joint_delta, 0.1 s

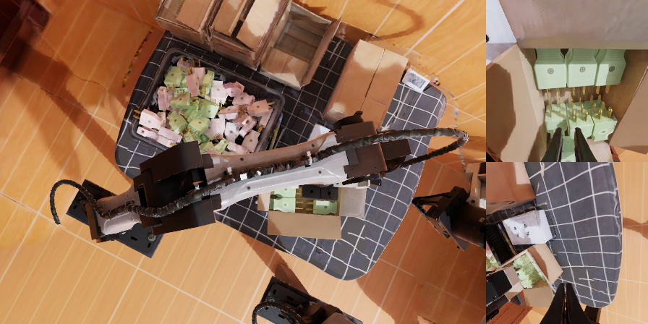R joints -27 100 79 -75 -28 -14, 297 -288 128, 12 47 -88, -21 -85 -48, 4. L joints -50 128 112 -81 5 18, 250 -92 78, -15 4 -99, -92 -37 12, 14. Camera 149 -1 784, 11 6 -99, 45 -89 0

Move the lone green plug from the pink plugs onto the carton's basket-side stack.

L504505495501502502486
